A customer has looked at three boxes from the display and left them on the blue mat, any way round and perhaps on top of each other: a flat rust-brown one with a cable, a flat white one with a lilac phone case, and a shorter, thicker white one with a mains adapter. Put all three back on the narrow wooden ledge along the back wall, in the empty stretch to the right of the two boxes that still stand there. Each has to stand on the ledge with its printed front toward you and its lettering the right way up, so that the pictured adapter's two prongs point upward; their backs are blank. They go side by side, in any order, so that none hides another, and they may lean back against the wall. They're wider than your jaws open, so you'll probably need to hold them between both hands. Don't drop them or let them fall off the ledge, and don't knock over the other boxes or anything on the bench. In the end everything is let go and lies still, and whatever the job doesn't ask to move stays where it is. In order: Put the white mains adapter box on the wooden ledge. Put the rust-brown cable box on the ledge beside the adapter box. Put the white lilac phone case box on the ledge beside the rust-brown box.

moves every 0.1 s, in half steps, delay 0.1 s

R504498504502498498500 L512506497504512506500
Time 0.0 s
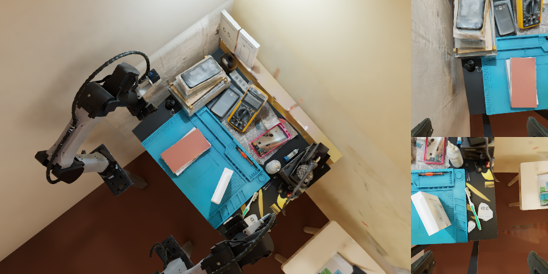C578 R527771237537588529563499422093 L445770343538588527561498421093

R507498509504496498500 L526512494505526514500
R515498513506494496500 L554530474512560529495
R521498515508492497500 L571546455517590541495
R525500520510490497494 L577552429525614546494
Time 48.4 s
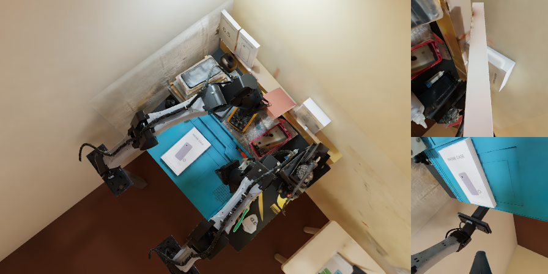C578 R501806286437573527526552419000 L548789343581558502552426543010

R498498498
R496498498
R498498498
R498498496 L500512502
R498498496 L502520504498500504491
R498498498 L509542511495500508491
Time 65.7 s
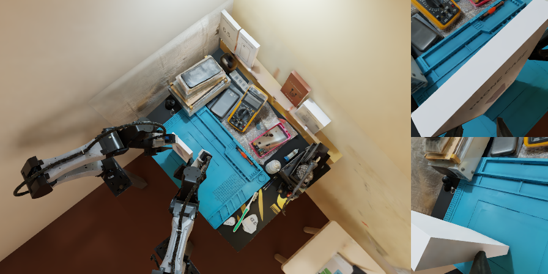C578 R478814299500565576582544463000 L460812313570571507503507400035

R493484510506496502500 L510484495499506492500
R493486510506496502500 L511486493498506494500
R493484510506496502500 L511484493499506492500
R493486510506496502500 L511484493499506492500
R493486510506496502500 L511484493499506492500
R493486510506496502500 L511486493498506494500
R493486510506496502500 L511486493499506492500
R493486510506496502500 L511484493499506492500
R491486507506496502500 L509484493498506494500
R492486505506496502500 L507488490498504494500
R490488501506496502500 L505488486500504494500
R486490495506496502500 L501488482500504496500
R485496491 L499490480500506496500
R483504487 L502490476498506494500
R483516485 L505488478499508492500
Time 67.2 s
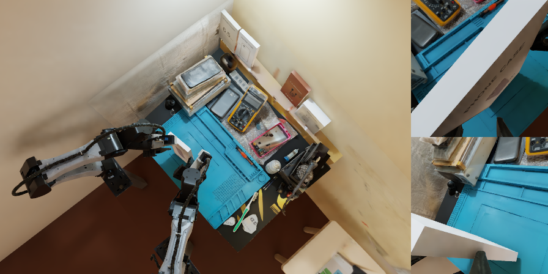C578 R478810299500560580583545466000 L458812311568573507504506400035

R483528483492496503500 L511484483499508490500
R481538481488496505500 L517476491501506486500
R482552475480496505500 L522472497503504484500
R490566467474500504500 L522470507507500484500
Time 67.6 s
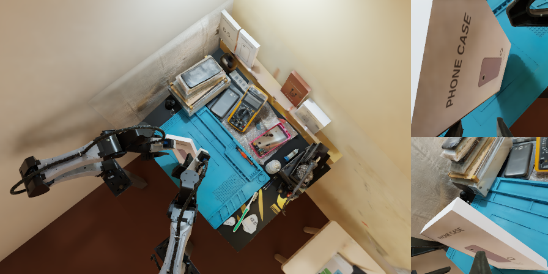C578 R473804302494552585584549477000 L458813306568573499497501400035

R519576461468510502500 L510480525511492491500
R529580460466514500500 L506484530513488493500
R527578460466514500500 L504488530510488495500
R522572463468512500500 L502492526508490499500
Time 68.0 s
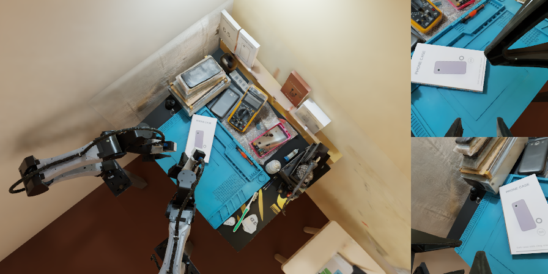C578 R473806301493554584584549475000 L460810306572570500497504400035

R516558471474510498500 L499498522506490500500
R510544477480506499500 L499500514504494500500
R505534482484504501500 L499498508
R501520490490502501500
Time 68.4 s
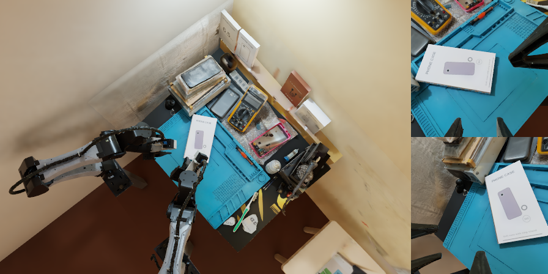C578 R475812298497562579583546468000 L460810309572569504500506400035

R500510496
hold
R498496502
R498494502
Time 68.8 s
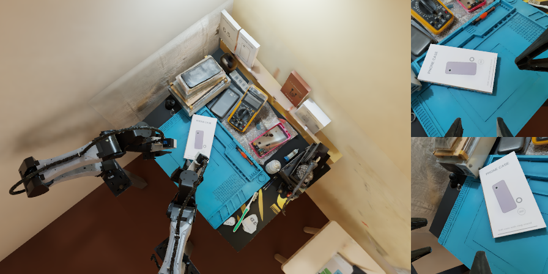C578 R475813297497563577583545466000 L460810309572569505500506400035

R500494502
R500496502
R498496502
R498496502
R500496502
R500496502
R498496502
R498510498490494499500 L506504502494492502500
R498526496476488500500 L512506507486484501500
R506540498458476499500 L523518514468464504500
R512544503448464499500 L531530520453448507500
R516540503444454502500 L534540524441432510500
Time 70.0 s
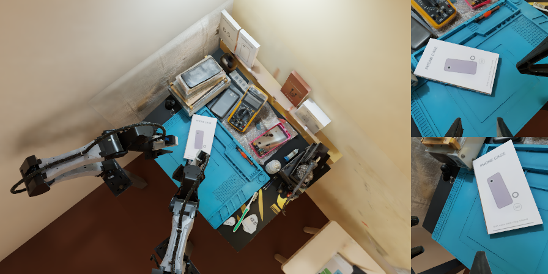C578 R478817299493574567584540464000 L461814310568573504513494401035

R514540495443446506500 L539538523435422510500
R519536491447444512500 L541534523435414508500
R523534490451444519500 L541528523435410506500
R538536497458448523500 L543524523438408502500
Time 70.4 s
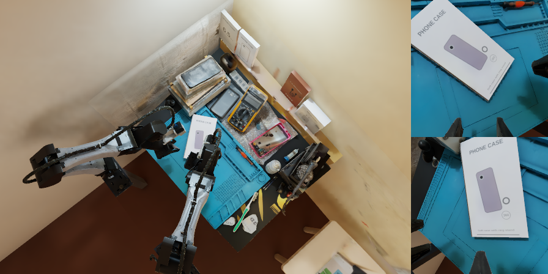C578 R486822304480587545590535473000 L466823313559581503550466420035

R550538503466450528500 L543524523440406500500
R556552508478458525500 L539526517450416499500
R556560508486464523500 L535528514458428497500
R528554496491472517500 L519532509472448498500
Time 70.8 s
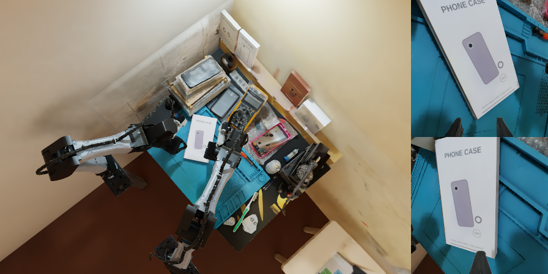C578 R502831311466589530590540485000 L472829316555583504578450462035

R509544493495480512500 L508532505482466501500
R487522487497486510500 L500524500492480501500
R481506491499488508500 L492522497496490506500
R481504491497490510500 L490520495500494506500
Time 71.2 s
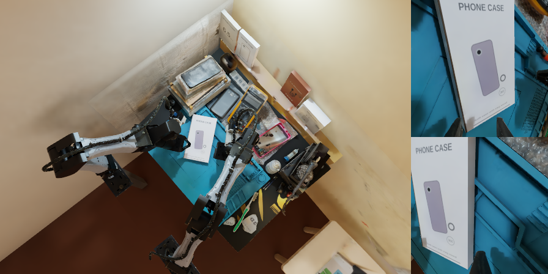C578 R505835311464589528591540489000 L473830316556582505580447473035

R481504491497492510500 L490518497500496506500
R481504491495494510500 L490518497501498508500
R481504491495494510500 L488520495501498508500
R483506491495496508500 L488518495501498508500
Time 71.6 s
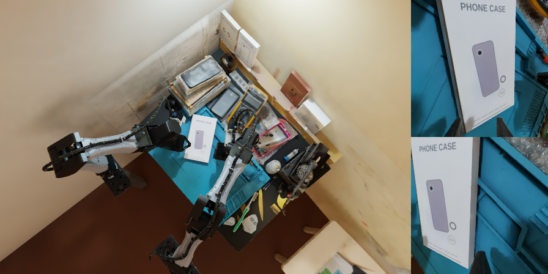C578 R503835310462588527590542490000 L473831316555583506581448474035

R488504495496498506500 L490512497
R492500497 L494506502
R494498500 L496504500
R498498502 L498502500
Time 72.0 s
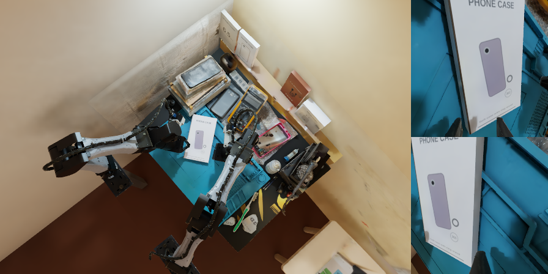C578 R502836309459588526589544490000 L472832316554584507582449474035

L498502498
hold
hold
hold
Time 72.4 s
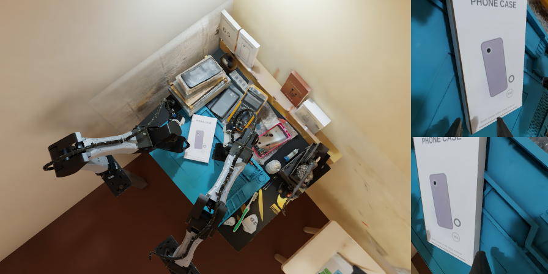C578 R502835309459588526589544491000 L472833316553584507583450475035

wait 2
R502508504502500498500 L508502503500500496500
R503516508504500498500 L514504505503500492500
R501534508 L516520503503500492500
R498552502 L516534501503500492500
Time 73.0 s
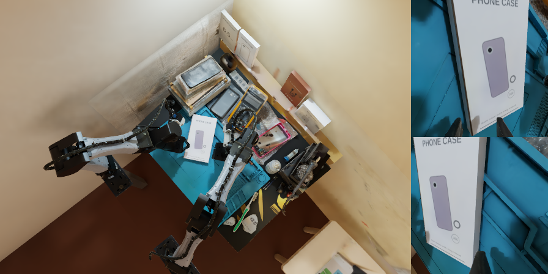C578 R503837311460588527590543491000 L472835316553584507583450474035

R494556494 L512536499500500496500
R493548491 L510528499
R492530497 L514512501502500494500
R490518501 L516502501
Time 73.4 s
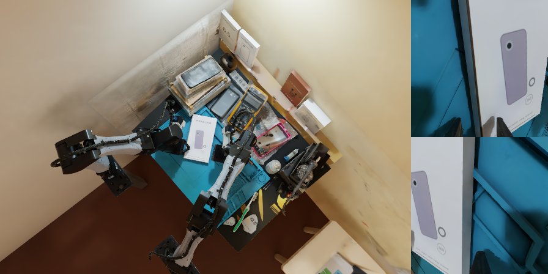C578 R501843309460588527590544492000 L472841315552585506583451475035

R480510505 L528498502
R470508504 L536494500502498496500
R468504504 L540492499
R472498504 L538492499
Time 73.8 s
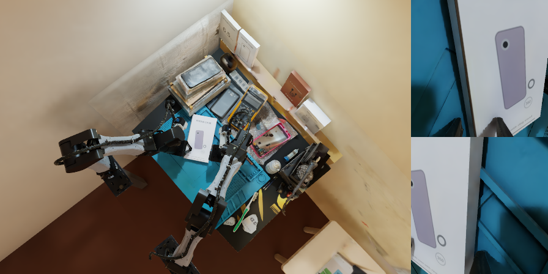C578 R498845311459587526590544493000 L475842314552585506583451474035

R478496497 L524492496500500498500
R478496493502506498500 L517492487498504498500
R473494480502512498500 L510490477496512496500
R470492468502516500500 L504488466496520498500
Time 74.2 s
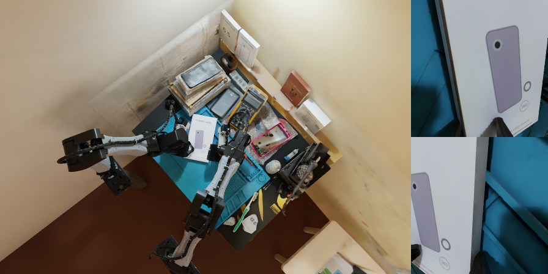C578 R498845311461587530590543491000 L476842314551586508584452474035

R465492456500520502500 L499488456494526498500
R463490451500524504500 L497486450494532496500
R463490451500526504500 L497486448494536494500
R465490454500528504500 L497486450494538494500
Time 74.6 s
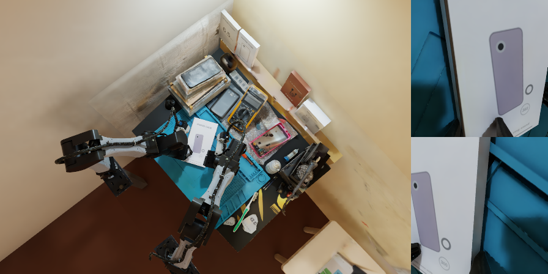C578 R494845303466587535589542481000 L474842309549587502583454467035

R467488458502530504500 L499486450495540492500
R467488458504532504500 L499486448495542492500
R467488458504534504500 L500486446495546492500
R467488458504536504500 L500486446495548492500
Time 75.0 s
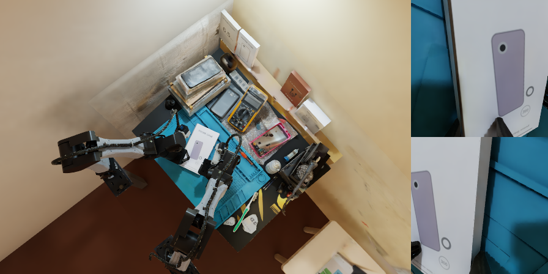C578 R491845295471587539584543467000 L471842304547588494578455456035

R467488460506540504500 L498486444495550492500
R467488458506542504500 L498484442495552492500
R465490458506542504500 L498486442495554492500
R465492460506542504500 L500486442493554491500
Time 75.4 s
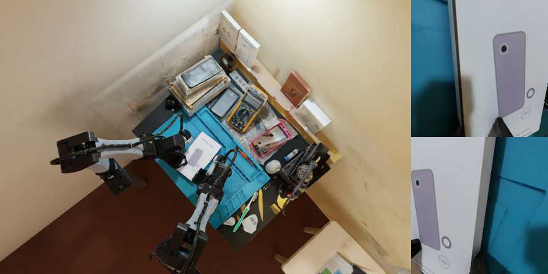C578 R486845285480588543574543449000 L469842299544588485567456439035

R466494464506540506500 L502488446493550489500
R468498466506536506500 L503488448493546491500
R474498476503524508500 L505488456493536491500
R477498482501516510500 L505490462490528493500
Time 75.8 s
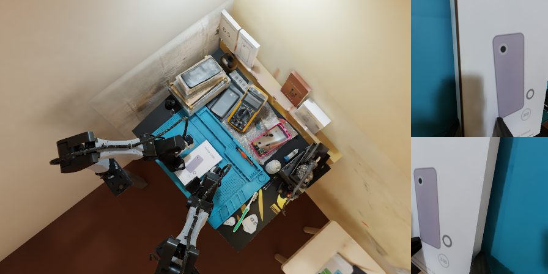C578 R482845280485587546566544438000 L468842296542588480557457430035

R490498475501508510500 L493488478486522495500
R499498462499504510500 L481488489484518497500
R511494461497502512500 L482484503482516501500
R526492468493500514500 L489482519482512505500
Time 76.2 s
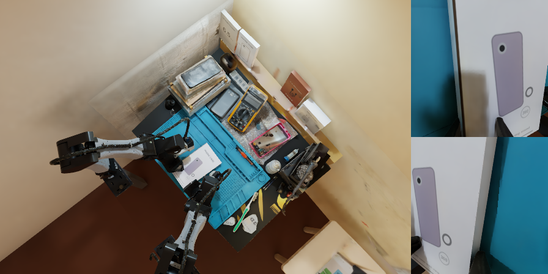C578 R481845276481587545561546436000 L466842296540588474553455428035

R547486493489500513500 L518476535483510509500
R561480518487498513500 L543472543481508513500
R566480538489496513500 L559474546481508513500
R566484538489496513500 L559476546481508513500
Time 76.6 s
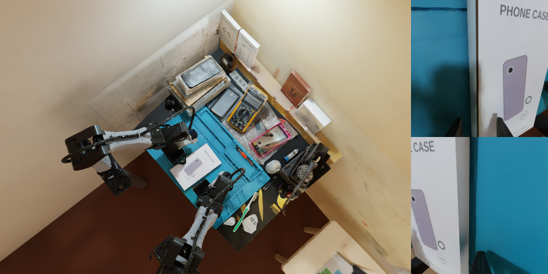C578 R491842280475588541556547432000 L473839304534588468556454431035

R564494538489498513500 L559486546481506511500
R565500542489498513500 L561494546483506511500
R550510533496498506500 L548504533488506505500
R535516522 L533510520492504499500
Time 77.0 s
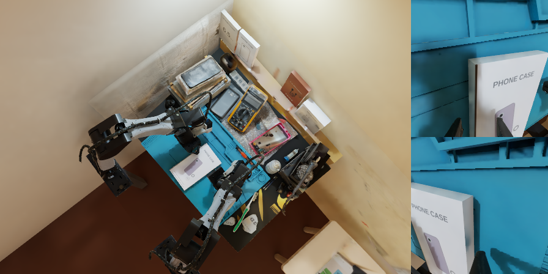C578 R502843290470588537554548431000 L485839314529589464557454433035

R512516503 L510510503492504497500
R508512499 L504506498492502497500
R506504498 L506500500494502496500
R508502499 L506498500494502496500
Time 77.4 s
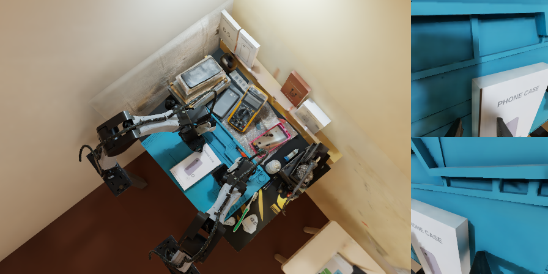C578 R503845290469588536554548431000 L485842314528589463558454433035

R508502497 L506496500494502496500
R508502497 L504498500494502496500
R508502497 L504496500494502496500
R508502497 L504496500494502496500
R506502496 L504496500494502496500
R504502496 L504496502
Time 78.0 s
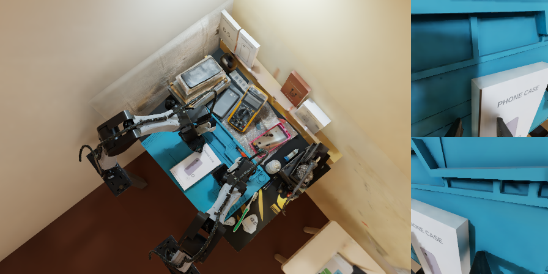C578 R503845290469588536554548431000 L485842313528588461557452433035

R502502496 L506496502
R500502496 L506496502
R500502496 L504498500
R500502496
